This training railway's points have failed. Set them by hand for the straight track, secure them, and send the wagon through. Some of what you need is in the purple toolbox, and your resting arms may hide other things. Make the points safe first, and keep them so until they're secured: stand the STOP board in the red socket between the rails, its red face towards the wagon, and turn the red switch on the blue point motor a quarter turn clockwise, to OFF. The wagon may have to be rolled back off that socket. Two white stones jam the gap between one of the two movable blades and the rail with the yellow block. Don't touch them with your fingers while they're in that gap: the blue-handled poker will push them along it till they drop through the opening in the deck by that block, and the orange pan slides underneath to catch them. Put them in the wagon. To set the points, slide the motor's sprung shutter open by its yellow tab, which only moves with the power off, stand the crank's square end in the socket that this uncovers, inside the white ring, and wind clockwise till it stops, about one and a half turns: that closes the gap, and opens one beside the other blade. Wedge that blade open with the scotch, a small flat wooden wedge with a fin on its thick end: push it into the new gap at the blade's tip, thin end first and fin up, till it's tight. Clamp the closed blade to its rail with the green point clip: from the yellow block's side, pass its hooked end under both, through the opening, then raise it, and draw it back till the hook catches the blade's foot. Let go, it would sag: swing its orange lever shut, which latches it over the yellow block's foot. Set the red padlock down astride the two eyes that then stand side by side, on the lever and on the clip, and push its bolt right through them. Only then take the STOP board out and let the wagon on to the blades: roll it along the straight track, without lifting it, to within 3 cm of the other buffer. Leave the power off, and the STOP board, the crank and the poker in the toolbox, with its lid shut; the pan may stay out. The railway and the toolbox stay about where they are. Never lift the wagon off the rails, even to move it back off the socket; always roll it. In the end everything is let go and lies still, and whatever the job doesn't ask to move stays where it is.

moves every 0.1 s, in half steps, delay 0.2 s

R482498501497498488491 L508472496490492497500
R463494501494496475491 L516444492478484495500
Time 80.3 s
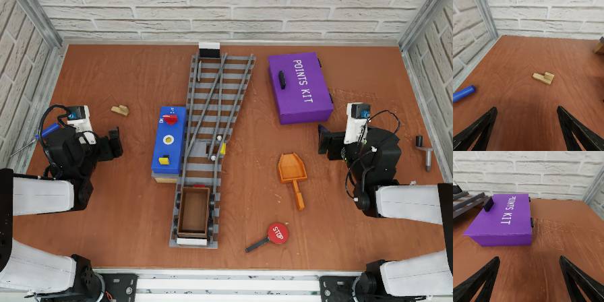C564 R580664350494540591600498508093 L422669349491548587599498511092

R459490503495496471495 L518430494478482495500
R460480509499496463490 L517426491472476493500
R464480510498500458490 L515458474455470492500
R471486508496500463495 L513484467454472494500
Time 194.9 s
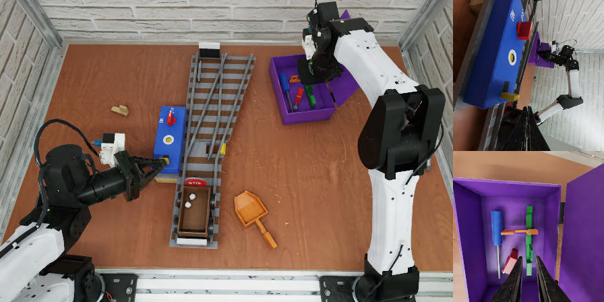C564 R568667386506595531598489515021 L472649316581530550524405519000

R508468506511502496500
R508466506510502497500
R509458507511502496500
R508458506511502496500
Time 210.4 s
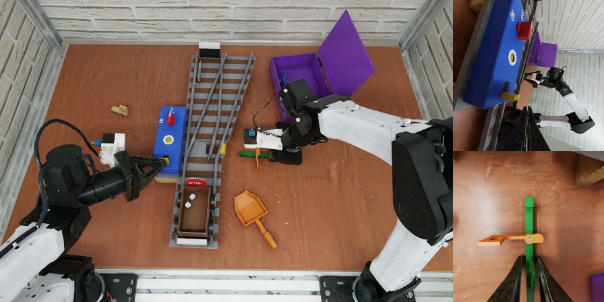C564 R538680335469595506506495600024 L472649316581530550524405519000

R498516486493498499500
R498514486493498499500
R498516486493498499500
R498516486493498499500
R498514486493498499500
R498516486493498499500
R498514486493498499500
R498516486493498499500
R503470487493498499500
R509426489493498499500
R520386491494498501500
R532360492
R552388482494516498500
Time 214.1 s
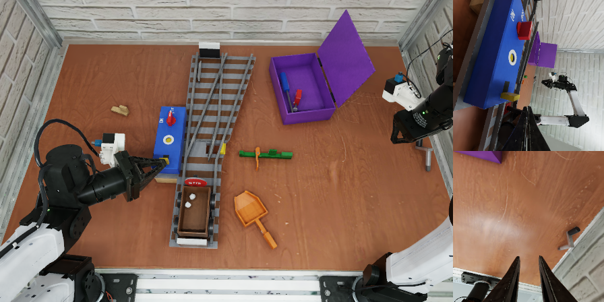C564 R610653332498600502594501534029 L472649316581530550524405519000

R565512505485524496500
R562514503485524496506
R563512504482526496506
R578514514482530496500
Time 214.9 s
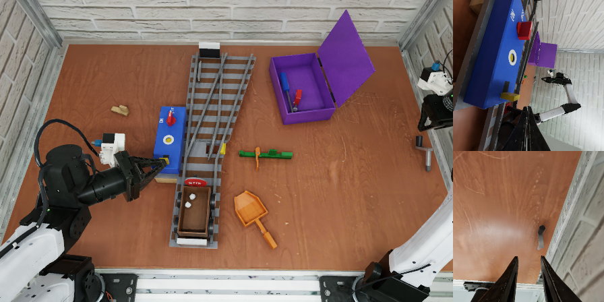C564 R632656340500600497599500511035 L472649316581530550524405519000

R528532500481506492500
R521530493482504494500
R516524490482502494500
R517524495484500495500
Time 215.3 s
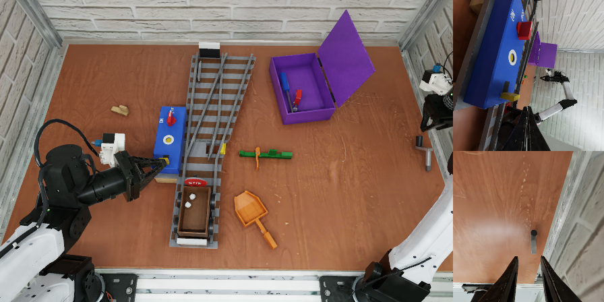C564 R636661343502600492600499508035 L472649316581530550524405519000

R515526494484500495500
R512526491484500495500
R509524492484500495500
R509522495485500493500
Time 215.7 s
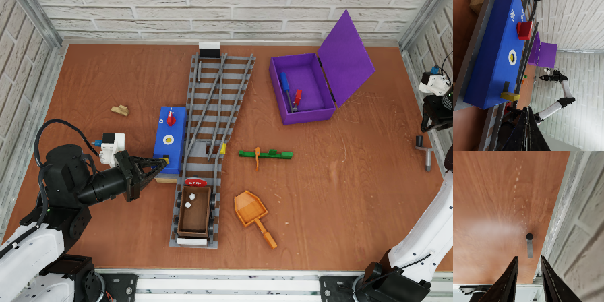C564 R638663344504599488600497508035 L472649316581530550524405519000

R508520493487500494500
R506516489487500497500
R504512488490500497500
R504510488490500497500
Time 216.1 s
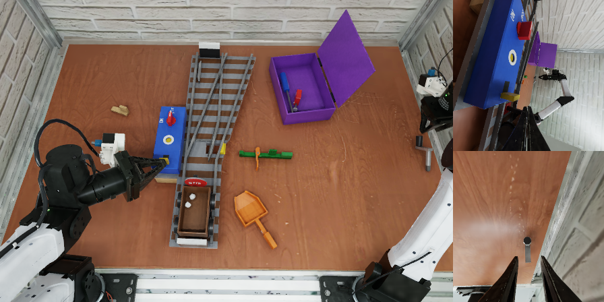C564 R639665345505599486600496509035 L472649316581530550524405519000

R503510487490500497500
R503510487490500497500
R503510487490500497500
R501510488488502499500
R501510488490500500500
R501510488490500500500
R500510487490500500500
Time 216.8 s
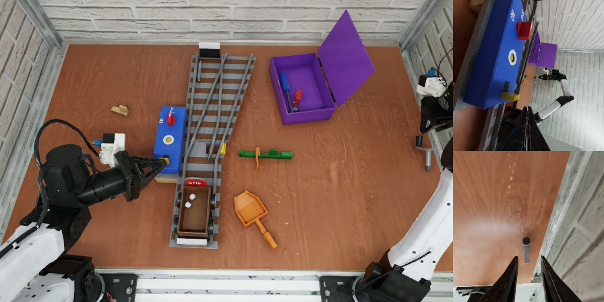C564 R640665345506599486600495509035 L472649316581530550524405519000

R500510487490500500500
R500510487490502500500
R501510486490502500500
R498530483485502503500
R496544482481504505500
R495554481478504508500
R495552481478504508500
R496534482482504506500
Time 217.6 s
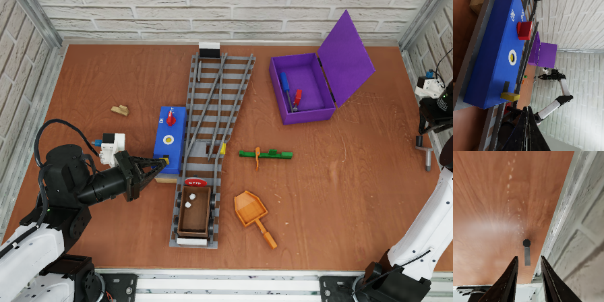C564 R639668344505598483600497508035 L472649316581530550524405519000

R497524485486504504500
R497520485489502501500
R497524485489502501500
R497528485489502501500
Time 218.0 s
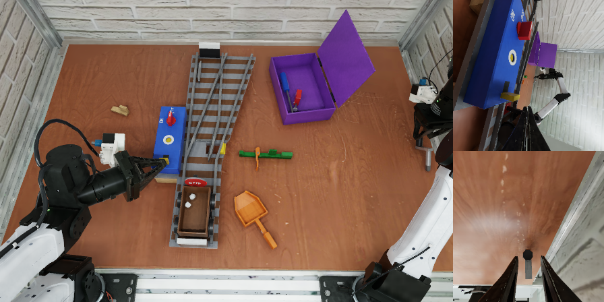C564 R639673344502598478600499508035 L472649316581530550524405519000

R497534485489502501500
R497540485489502501500
R497536485490502503500
R498530486492502501500
R499524489492502501500
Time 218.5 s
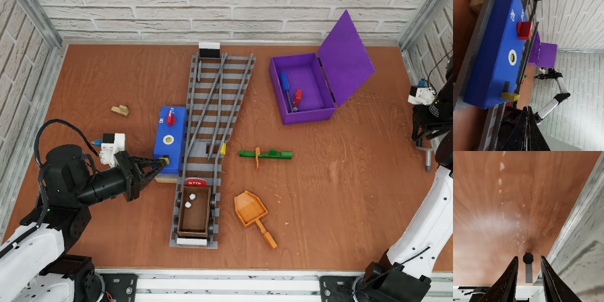C564 R639675343502597478600500507035 L472649316581530550524405519000

R499518489492502501500
R497516488492502501500
R497516488492502501500
R498516486492502501500
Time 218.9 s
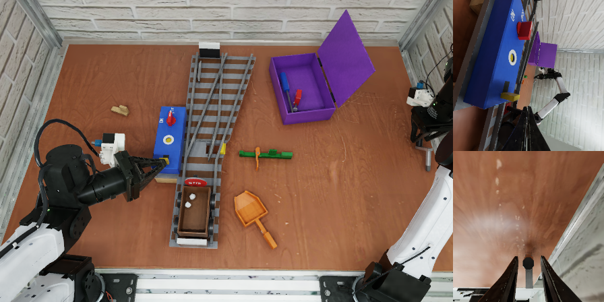C564 R639676343502597478600500507035 L472649316581530550524405519000

R498516486492500501500
R498516486492500501500
R498516486490500503500
R498514486492502501500
R497514488492502501500
R496514486490500503500
R497514488490500503500
R498516483490502503500
R496520482492502501500
R496522479492502501500
R495522478492500501500
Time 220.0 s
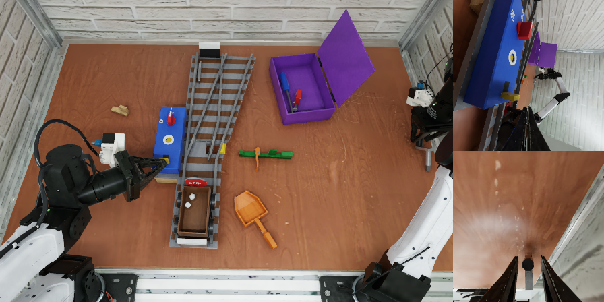C564 R639677344502597478600500507035 L472649316581530550524405519000

R500510484493500499465
R500502490496500499465
R500500490496500499486
R499500489496500499486
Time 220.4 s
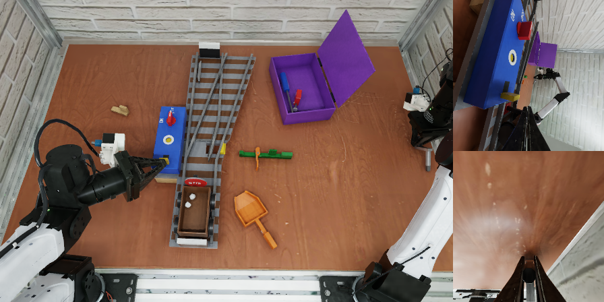C564 R639680342501597476600501507015 L472649316581530550524405519000

R497500490496500499486
R499500489
R500500490
R500500490
R500500490
R500500490
R499500492
R499500492
R499500492
R499500492
R499500492
R499500492
R499500492
R499500492
R496460486508492506490
R492422484520482513490
R486394479530472516490
R486378482542468518490
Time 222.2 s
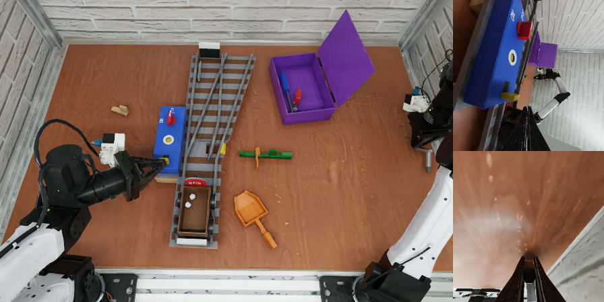C564 R638679340500597475600502509014 L472649316581530550524405519000

R475388480546464519490
R465406483545462520490
R443418488542462521490
R425422495541464519490
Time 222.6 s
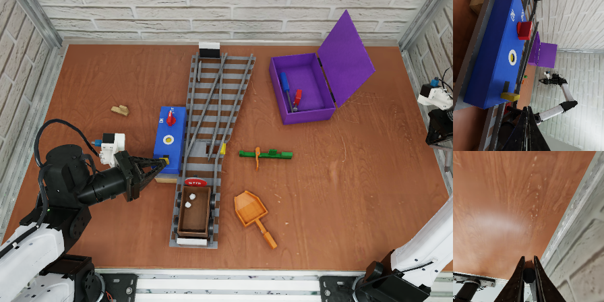C564 R635662334495600492597507522014 L472649316581530550524405519000

R410436501535470517490
R409446505530476514490
R404458511526480513490
R432472515520486510490
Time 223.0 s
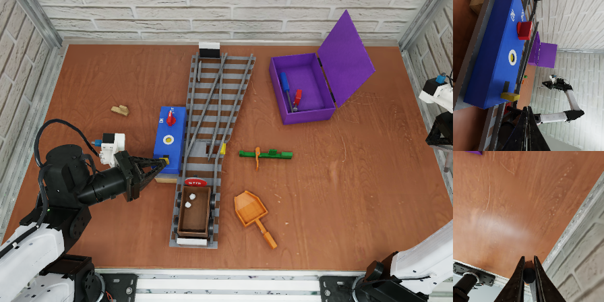C564 R625651330487599506592510537014 L472649316581530550524405519000

R434470512520490510490
R430468511521492509490
R415464507521490509490
R432466512519492508490
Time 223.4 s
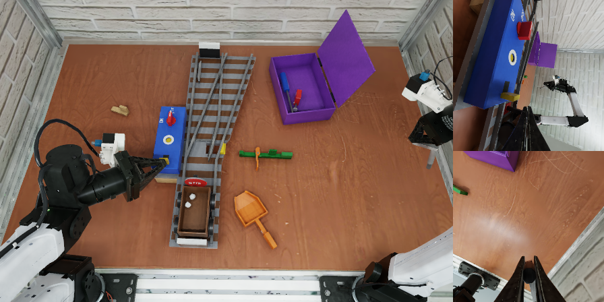C564 R613648329482598511588511545014 L472649316581530550524405519000

R433466514518494509490
R430470508517496511490
R417468506519494512490
R431468509518496509490
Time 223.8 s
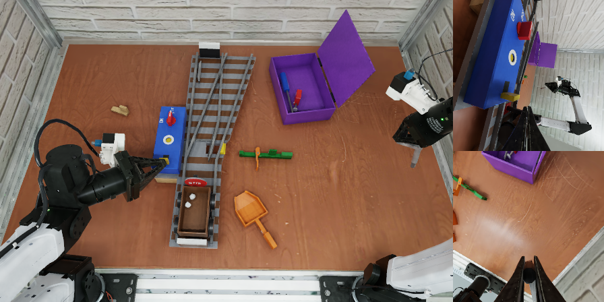C564 R602644328479596516585510551014 L472649316581530550524405519000

R433464511520496510490
R430468511519496512490
R415466507519494512490
R430468511517494511490
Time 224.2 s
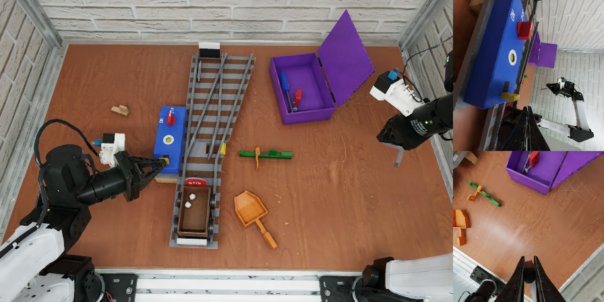C564 R591641327476595520583510555014 L472649316581530550524405519000

R432466512517496511490
R429466513519496512490
R416464510519494512490
R433466511517496511490
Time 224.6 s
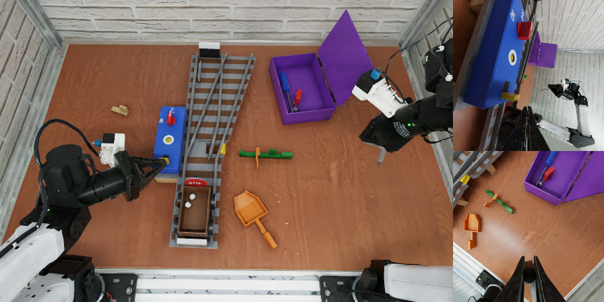C564 R580638326472593524580509560014 L472649316581530550524405519000

R433464514519498512490
R429466513519498512490
R413464510520494513490
R433466514518496509490
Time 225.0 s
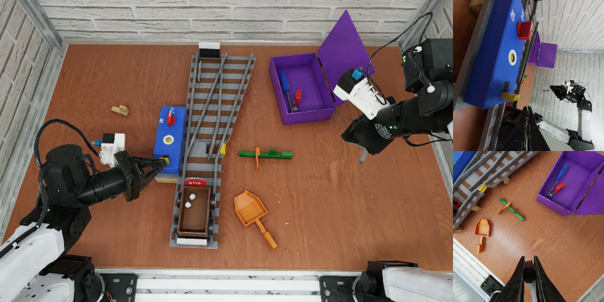C564 R568635325468591527577508564014 L472649316581530550524405519000

R437466519518498509490
R433468521518500509490
R417466521523496510490
R435466520521498509490
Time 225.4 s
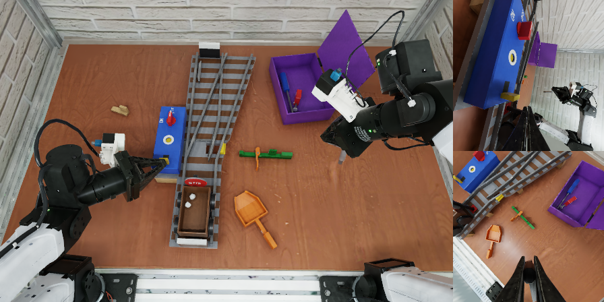C564 R556632323463588529573508568014 L472649316581530550524405519000

R439466526519502508490
R431468529518504506490
R414466529518502509490
R430466531517504508490
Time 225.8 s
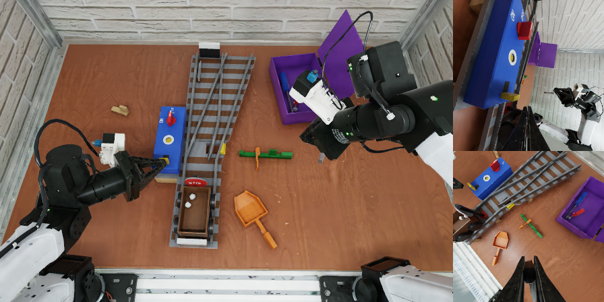C564 R547630323460586531569507572014 L472649316581530550524405519000

R431464542517506508490
R424462545518508509490
R405462542518504509490
R425466537515504510490
